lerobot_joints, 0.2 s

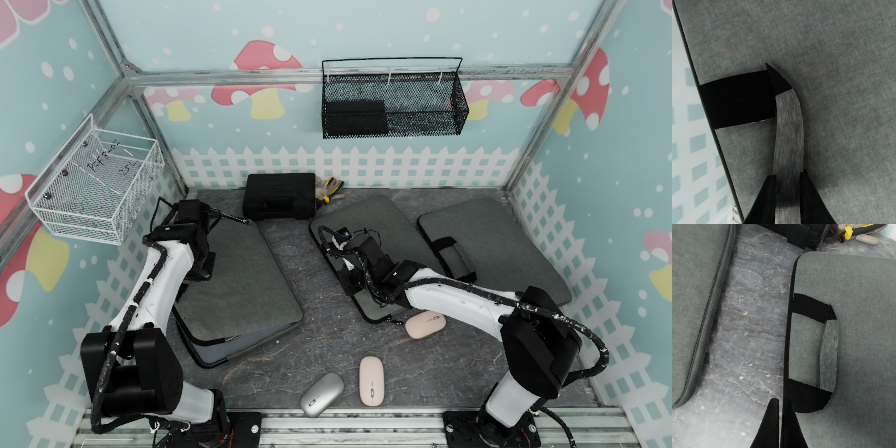R joints 47 97 66 -16 9 10, 335 10 128, 58 38 -72, 55 -84 0, 0. L joints 3 85 72 -59 -24 8, 311 397 161, 24 43 -87, 6 -90 -43, 17. Camera -124 36 886, 63 0 -78, 0 -100 0
{"right_j1.pos": 46.9, "right_j2.pos": 96.7, "right_j3.pos": 66.2, "right_j4.pos": -16.1, "right_j5.pos": 9.1, "right_j6.pos": 9.6, "right_grip.pos": 0, "left_j1.pos": 3.4, "left_j2.pos": 84.7, "left_j3.pos": 71.8, "left_j4.pos": -59.2, "left_j5.pos": -24.3, "left_j6.pos": 7.9, "left_grip.pos": 18}

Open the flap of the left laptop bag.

{"right_j1.pos": 46.9, "right_j2.pos": 96.6, "right_j3.pos": 66.0, "right_j4.pos": -16.0, "right_j5.pos": 9.1, "right_j6.pos": 9.7, "right_grip.pos": 0, "left_j1.pos": 1.5, "left_j2.pos": 86.3, "left_j3.pos": 75.1, "left_j4.pos": -62.9, "left_j5.pos": -27.9, "left_j6.pos": 6.4, "left_grip.pos": 0}
